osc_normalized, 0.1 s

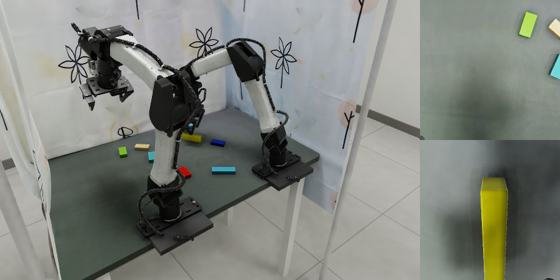R 339 -89 60, -3 -2 -100, 57 -82 -1, 60. L 272 273 303, 44 -1 -90, -1 -100 1, 94. Camera -703 601 762, 69 -51 -52, -60 -80 0

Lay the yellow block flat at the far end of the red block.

[-0.004, 0.000, -0.036, 0.000, 0.000, 0.000, -0.28, 0.000, 0.000, 0.000, 0.000, 0.000, 0.000, -1.00]
